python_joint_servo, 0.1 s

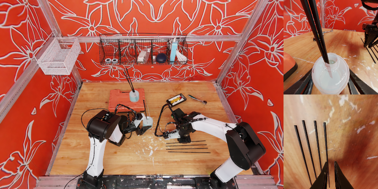R joints 31 94 55 -49 0 -61, 233 -161 25, 2 2 -100, 100 5 2, 16. L joints -24 124 34 76 43 10, 345 35 40, 41 -90 -18, -91 -41 1, 68. Camera -130 69 877, 65 0 -76, 0 -100 0
right.servo_j([0.548, 1.647, 0.968, -0.862, -0.007, -1.068])
right.gripper.move(0.016)
left.servo_j([-0.411, 2.163, 0.599, 1.320, 0.743, 0.172])
left.gripper.move(0.068)

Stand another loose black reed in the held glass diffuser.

right.servo_j([0.548, 1.650, 0.967, -0.895, -0.004, -1.078])
left.gripper.move(0.059)
